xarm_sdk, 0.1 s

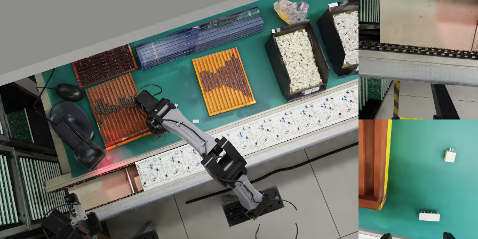R 371 -17 55, -1 5 -100, 22 -97 -5, 47. L 142 320 104, 17 2 -99, 10 -100 0, 30. Camera 149 -5 1337, 18 -6 -98, -33 -94 0
right.set_servo_cartesian([370.6, -16.6, 54.6, -177.3, 0.0, 12.6])
right.set_gripper_position(431)
left.set_servo_cartesian([141.6, 319.8, 103.8, -179.9, -9.6, 5.4])
left.set_gripper_position(277)

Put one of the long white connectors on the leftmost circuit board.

right.set_servo_cartesian([370.2, -28.1, 50.8, -179.9, 3.2, 10.1])
right.set_gripper_position(442)
left.set_servo_cartesian([141.6, 319.8, 103.8, -180.0, -9.5, 5.4])
left.set_gripper_position(278)
